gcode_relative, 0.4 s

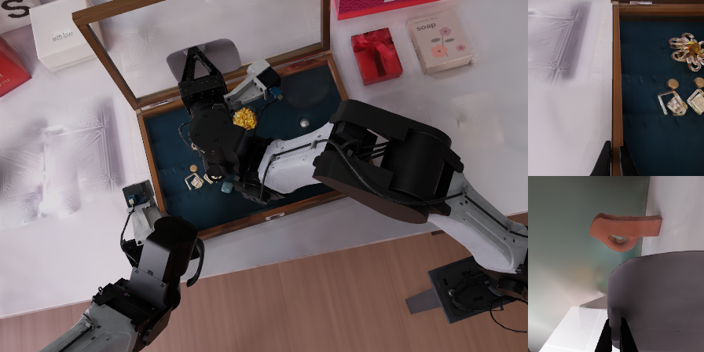R 458 29 133, 100 -5 1, 1 2 -100, 9. L 259 167 25, 75 -4 -66, -5 -100 1, 9. Camera 3 -1 855, 31 -1 -95, -32 -94 -9

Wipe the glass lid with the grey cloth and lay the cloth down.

T1 G91 G1 X2.2 Y27.1 Z0.9 A-0.6 B0.1 C-0.7 S0.0
T2 G91 G1 X0.0 Y0.0 Z0.0 A0.0 B0.0 C0.0 S0.0
